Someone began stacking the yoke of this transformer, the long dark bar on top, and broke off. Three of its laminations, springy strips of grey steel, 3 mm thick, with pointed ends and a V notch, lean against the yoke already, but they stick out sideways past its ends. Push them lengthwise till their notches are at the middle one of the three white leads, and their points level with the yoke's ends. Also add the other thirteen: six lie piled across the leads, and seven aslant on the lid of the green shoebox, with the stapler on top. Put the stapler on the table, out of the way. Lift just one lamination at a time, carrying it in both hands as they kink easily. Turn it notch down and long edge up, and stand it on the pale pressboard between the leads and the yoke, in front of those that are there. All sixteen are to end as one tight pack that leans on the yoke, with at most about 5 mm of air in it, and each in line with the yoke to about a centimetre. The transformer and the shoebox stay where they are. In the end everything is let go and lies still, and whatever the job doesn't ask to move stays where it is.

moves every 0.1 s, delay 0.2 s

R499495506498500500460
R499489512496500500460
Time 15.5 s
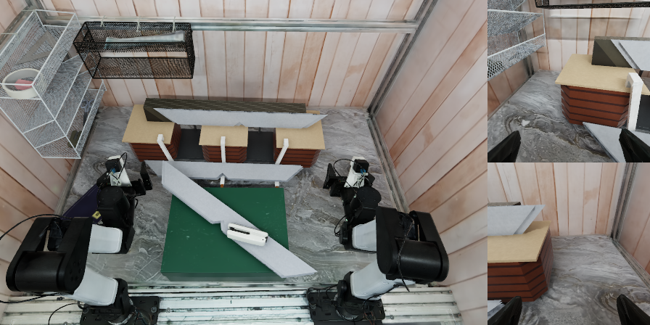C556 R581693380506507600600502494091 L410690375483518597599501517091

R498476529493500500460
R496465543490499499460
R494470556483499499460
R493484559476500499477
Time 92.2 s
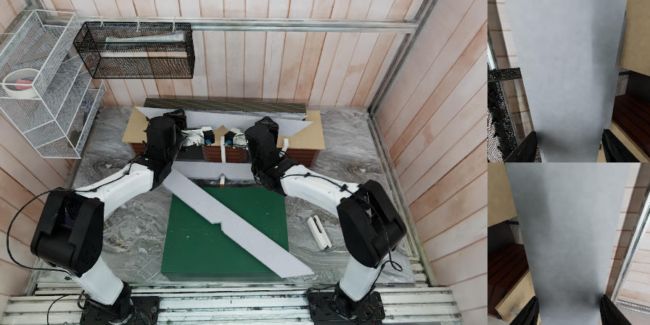C556 R519673408504521598500402521059 L454673410501525597496597475059

R493511519509494501490 L495513519509496500490
R494510513507495501490 L495513515506498500490
R494505510506494501490 L494507512506498500490
R494501509506494501490 L494504511505498500490
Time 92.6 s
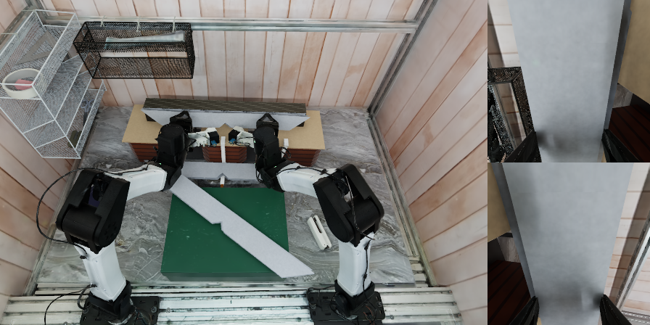C556 R519683416502517599500401517059 L455683416498522598497598478059

R494499508506494501490 L494501510505498501490
R494497507506495500490 L494499510505498501490
R495497506505495500490 L494499509504498501490
R495498506504495500490 L494501508503498501490
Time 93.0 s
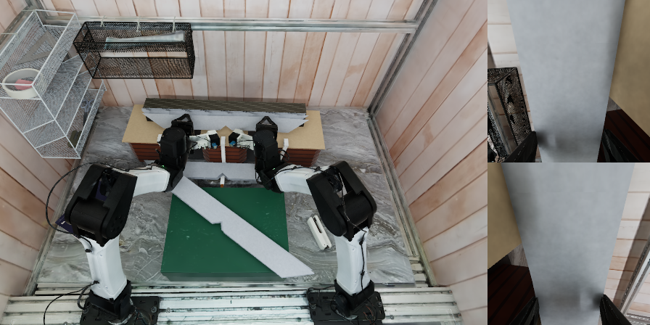C556 R519686417502515599500401515059 L455686417498520598497598480059

R495498505503495500490 L494500507
R495498504502495500490 L494501507
R495498504502495500490 L494501507
R495498504502495500490 L494501507
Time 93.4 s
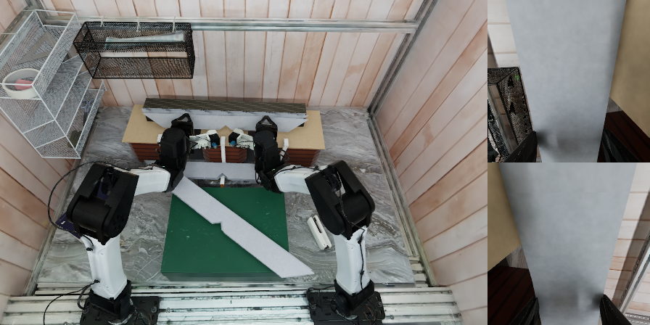C556 R519686417502514599500401514059 L455686417498519598497598481059

R495498504502495500490 L494501507
R495498504502495500490 L494501506
R495498502502496500490 L495501505
R496498501 L495501503
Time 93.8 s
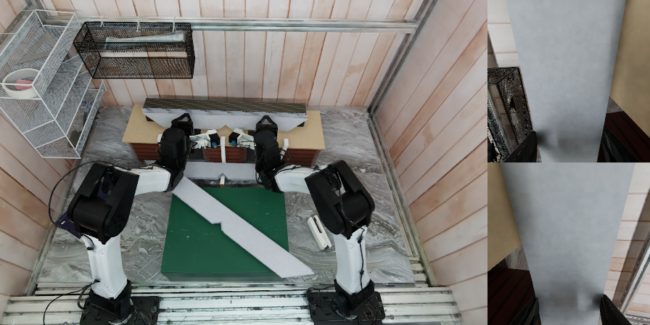C556 R519686418500513599500401513059 L454686418498518598497598482059

R497498500 L496501502
R498498499 L497501501
R499498499 L497500500
L498501500
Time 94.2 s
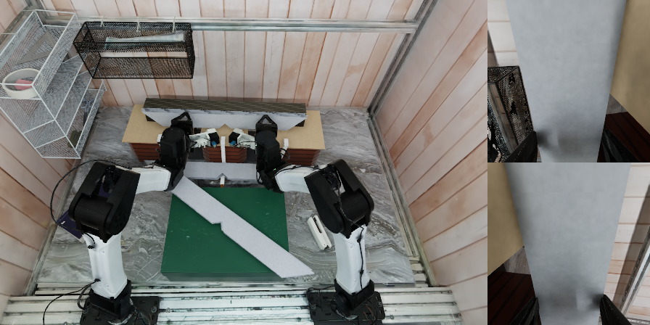C556 R518686419498513599500401513059 L454686419497518598497598482059

hold
hold
hold
R500499499500501499533 L500501500499500501532
R500499499500501499533 L500501500499500501532
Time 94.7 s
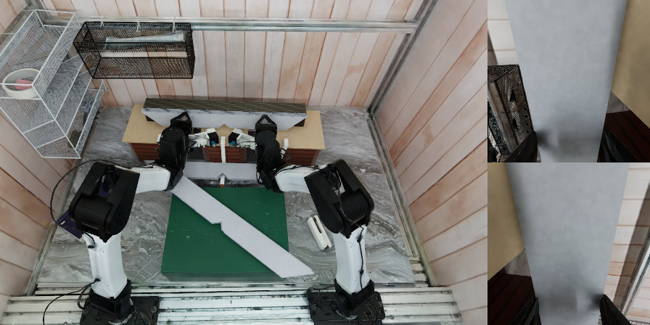C556 R518686419497513599500401513059 L453686419497518598497598482059

R500499499500501501521 L501499500500501500522
R501499500 L506492500503502499500
R500499500500500503500 L508489500504503498500
R500499500500500503500 L507489500504503498500
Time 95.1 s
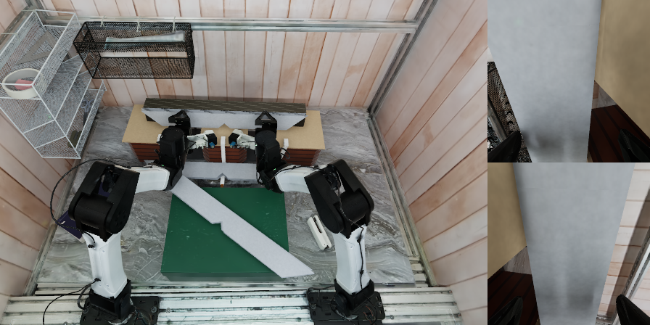C556 R518686419498513599496401513090 L451689419494521598496598478089

R499499497 L506490497504502498500
R499499495 L505491495503502498500
R500498490 L503493489
R500495486 L502495484
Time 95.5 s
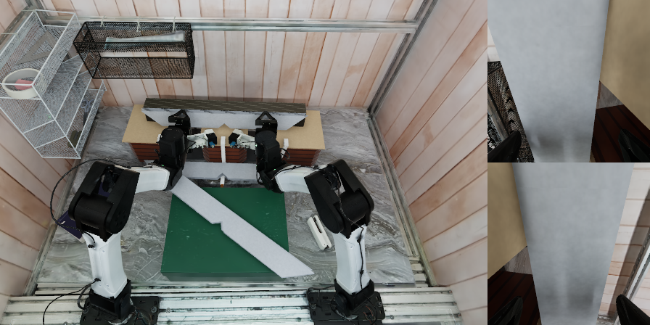C556 R518687418498514599497401514090 L451688419494519598496598480089

R498489484500500502500 L502492481500501499500
R496479485501500503500 L503483482500501499500
R496470475496502504500 L504474477495503498500
R498471464489504503500 L503474471489505499500
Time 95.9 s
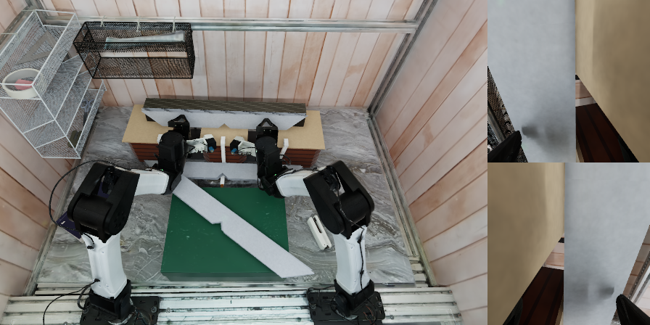C556 R519690414499517599496401517090 L451690415495522597495597478089

R499473451482507503491 L503479464481507500492
R501477443476510503491 L505486460474510500492
R504486439471512503490 L506495458469512502489
R507489438469514502494 L507498457466513503493
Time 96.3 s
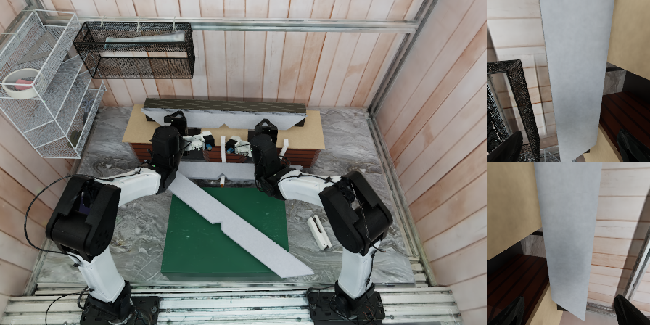C556 R516681402501528596502404528082 L451679408499531595494595469082

R511495432468515502494 L507502454466514504493
R514500426467516501500 L507507449465514505500
R516507420467517502500 L506514444465515507500
R517508416468517503500 L505517441465516508500
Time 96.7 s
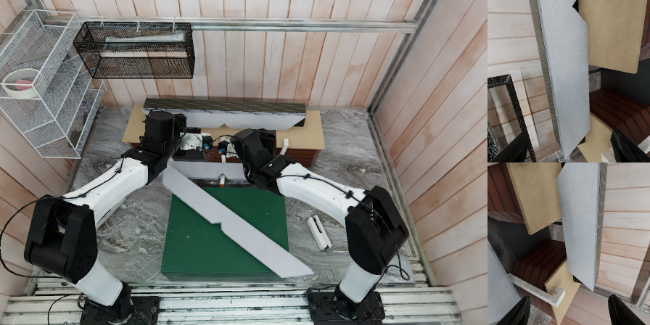C556 R513677383509556582513417555074 L455675397509558581485581443074

R517511414468518504500 L506517439466516509500
R515511413468518506500 L506515437467516509500
R513508414469518507500 L507514437468516510500
R511508415469518508500 L509517436468517511500
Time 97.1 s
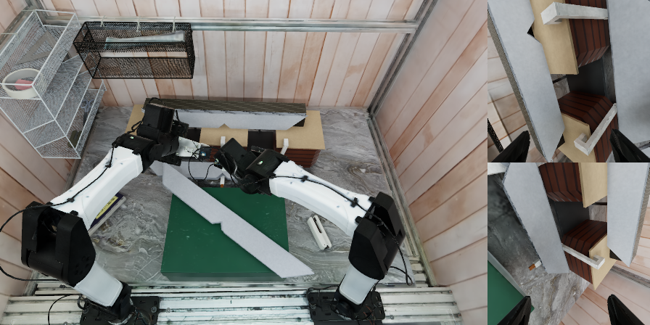C556 R514680364514574565525434571074 L455677387512577563473563428074

R510506415469518510500 L510520436467517513500
R508503415470518511500 L508522435466517514500
R507500418472517513500 L506521436467515515500
R507500421473516513500 L504519437468514516500
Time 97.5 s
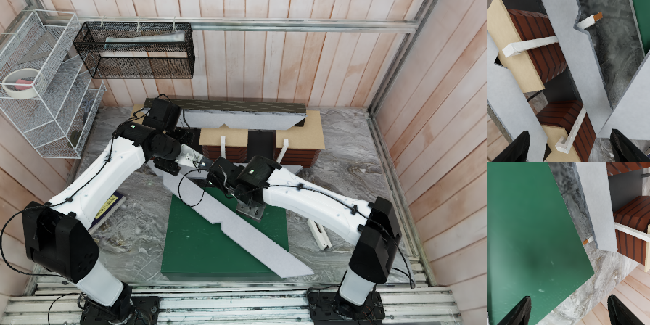C556 R513685341513590541541457580074 L459679373510591540455541420074

R508504430473514512500 L502518443471512515500
R507507440474512511500 L499517449473510516500
R506506454479509509500 L495514458477507514500
R504503464484506507500 L493510466482505512500
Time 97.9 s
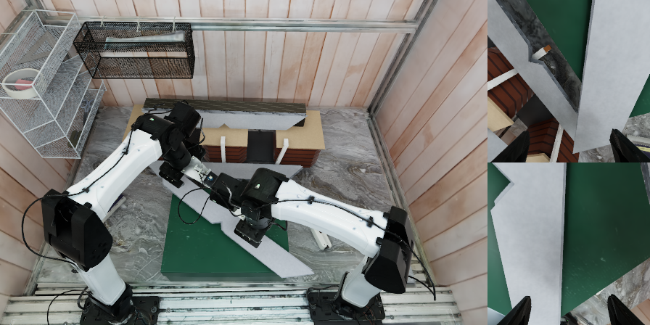C556 R513688322503598519556483581074 L464685361503598517442515420074

R502498476489503505500 L491505473486503508500
R502495483493502504500 L491501478490502506500
R504494487495500502500 L493499482492502504500
R506494489496500501500 L494499484493502504500
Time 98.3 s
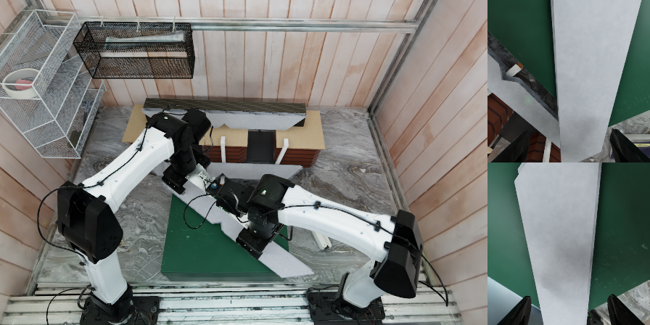C556 R512690316499600508561494579074 L464687356496600507439503421074

R507494489496499500500 L494500485493501504500
R508494490496499500500 L494500485494501503500
R508495491497499499500 L495501486494501503500
R507497493497499498500 L496501489495501502500
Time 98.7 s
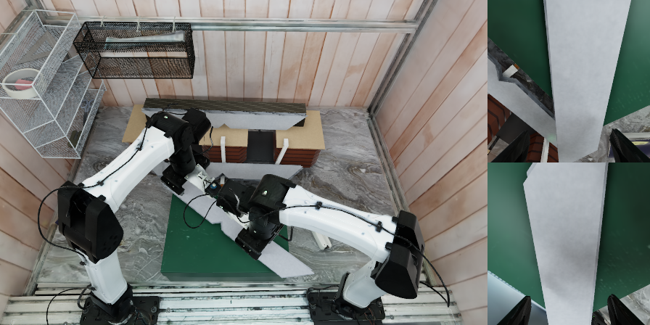C556 R512689315496600507562497578074 L463687355495600505438501421074

R505500495498499498500 L497501492497501502500
R503501497 L498500496
hold
hold
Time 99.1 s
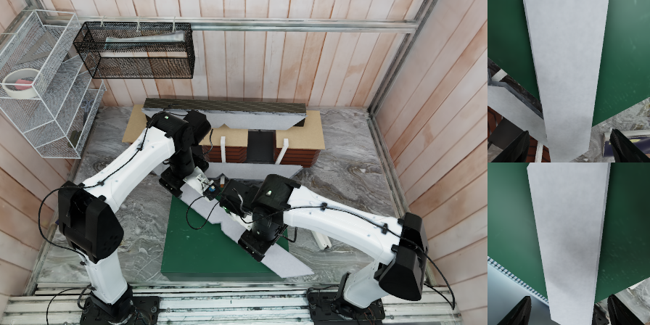C556 R514688313497600505562498579074 L462687352493600501437497422074

hold
hold
R500505501 L501506501
R501510500 L502511501
R500513500501501501500 L503514501501500499500
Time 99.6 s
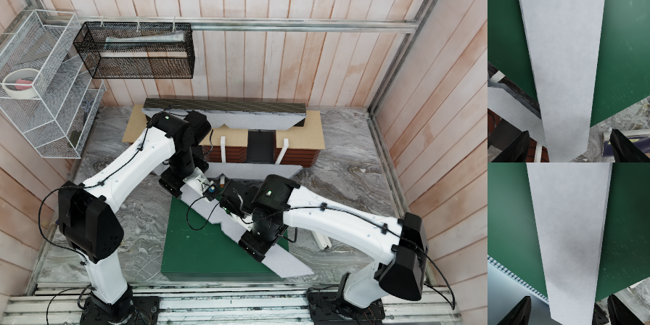C556 R514689313498600504561498579074 L462687352493600501437496422074

R498511502502501503500 L504515502
R495508503503501504500 L504511503503500498500
R494506504503501504500 L504508504503500498500
R493504505503501504500 L504505503503500498500
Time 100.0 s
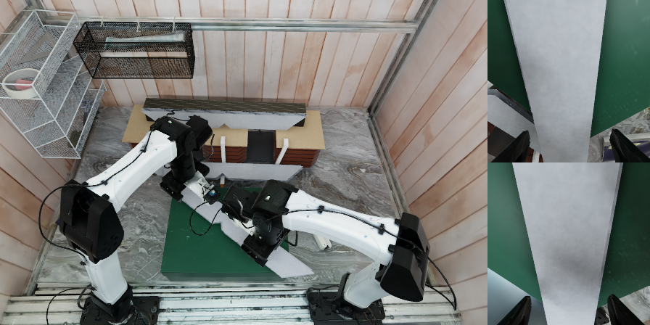C556 R516693312500600503561497579074 L462692351492600500437495423074

R494503505502501503500 L503502503503499498500
R494502505502501503500 L502502502503499498500
R495502504502501503500 L502501502
R496502504502501503500 L502500502
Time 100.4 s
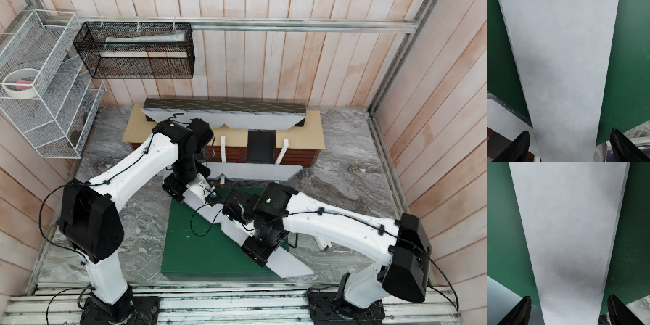C556 R515695312499600504561498579074 L463694352492600500437495423074

R496501504502501502500 L502498502502499498500
R496500504502501503500 L501499501
R495500504502501502500
R496500504502501502500
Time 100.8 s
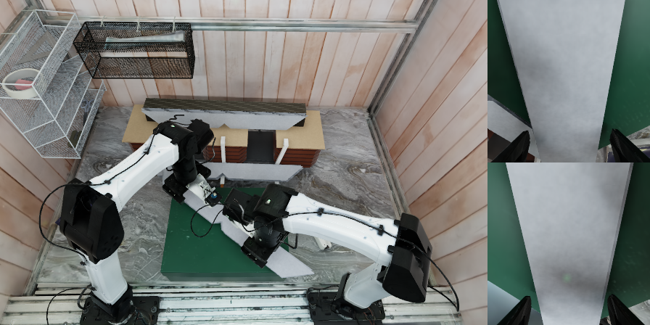C556 R516696312499600504561498579074 L463695352493600501437496423074

R497500504
R498501503 L501499501
R499501502 L501499501
L501498501
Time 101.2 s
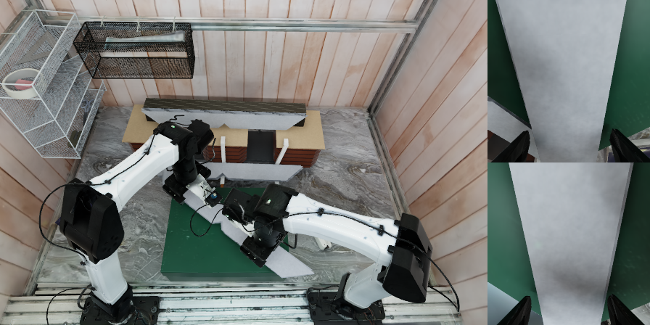C556 R514696312497600505561498579074 L463695352493600501437496423074

L501497500
R501501500 L501497500
R501502500 L500499499
hold
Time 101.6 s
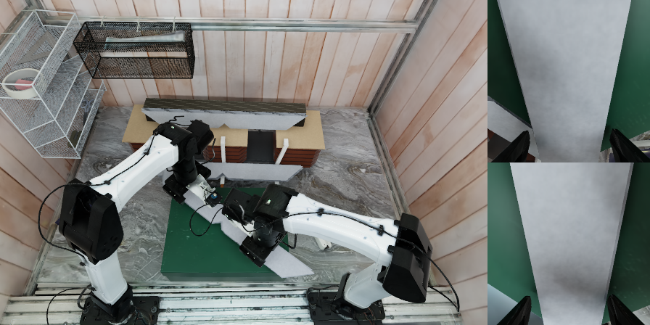C556 R514696312497600505561498579074 L463695352493600502437497423074

hold
hold
hold
hold
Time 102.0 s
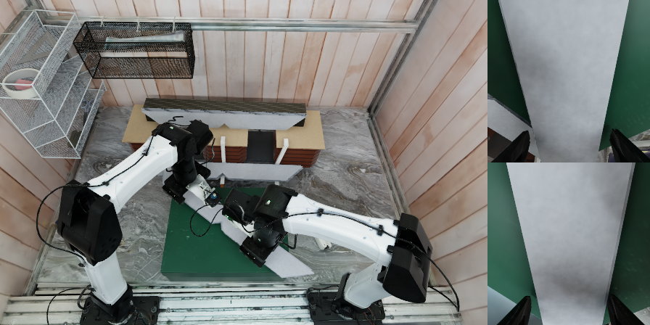C556 R514696312497600505562498579074 L463695352494600502437498422073

R500500500500500500476 L500500500500501500476
R500500500500500500476 L500501500500500500476
R500500500500500500488 L500501500500500500487
R500500500500500500491 L500500500500501500491
R500500500499500500492 L500500500500501500491
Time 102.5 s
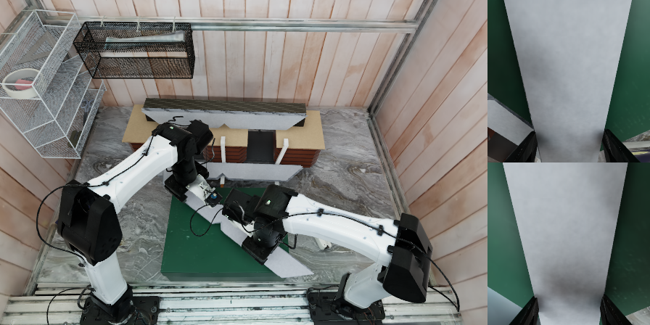C556 R514696312497600505562498579059 L463695352494600502437498422059

R500500500499500500492 L500500500500501500492
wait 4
R500500500500500500514 L500500500500500500514
R500500500500500500508 L500500500500500500507
hold
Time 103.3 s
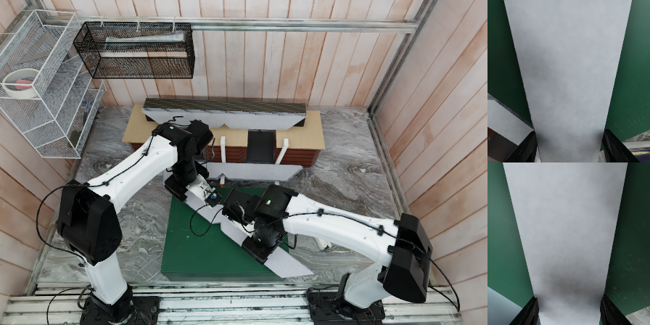C556 R514696312497600505562498579062 L463695352494600502437498422061

hold
hold
hold
hold
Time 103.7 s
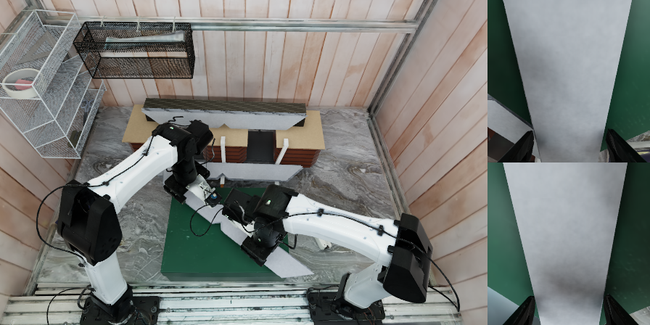C556 R514696312497600505562498579067 L463695352494600502437498423066

R500499500
L500499500
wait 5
R500499500500501500500 L500499500500501500500
R500499500500502500500 L500499500500502500500
hold
hold
hold
hold
L500498500
R499499500500498500500 L500498501500498500500
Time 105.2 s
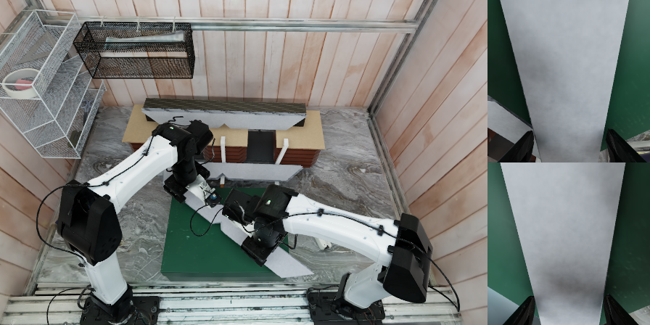C556 R515696312497600505563498578067 L463695352494600502436498423066

L501498501
hold
hold
hold
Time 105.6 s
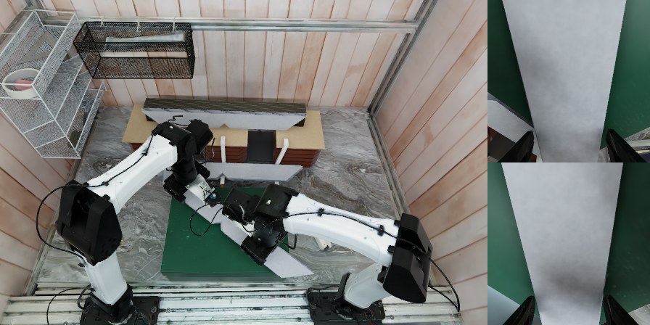C556 R514696312497600505563498578067 L463694352494600502436498423066

hold
L500501501500500500500
L500502501500502500500
hold
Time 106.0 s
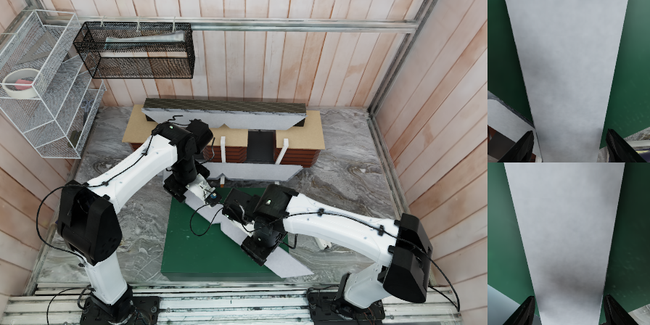C556 R514696312497600505562498579067 L463694352494600502437498423066

hold
hold
hold
hold
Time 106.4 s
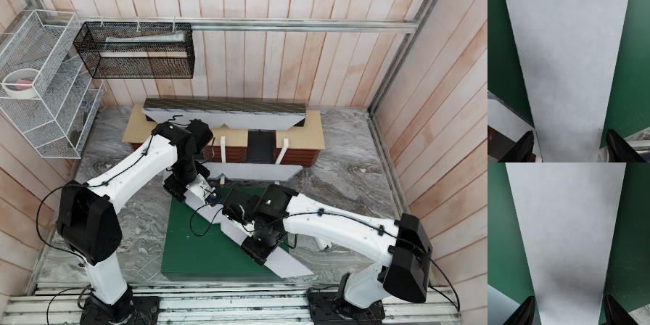C556 R514696312497600505561498579067 L463694352494600502436498423066

hold
L500502500500499500500
L500502500
L500502500
